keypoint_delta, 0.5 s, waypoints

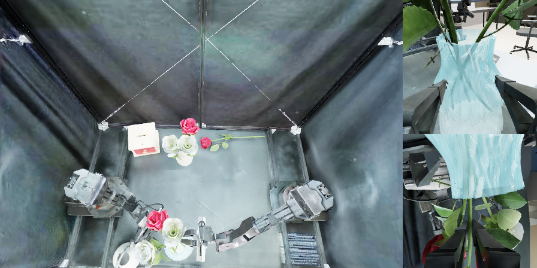R -74 914 -5, -99 16 3, -5 -16 -99, 2. L -120 1004 -6, 80 2 -61, -61 1 -80, 61. Camera 1149, 2 90 44, 100 -2 0

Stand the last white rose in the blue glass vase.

R500503502503506539499493462 L500499500499500500499501500
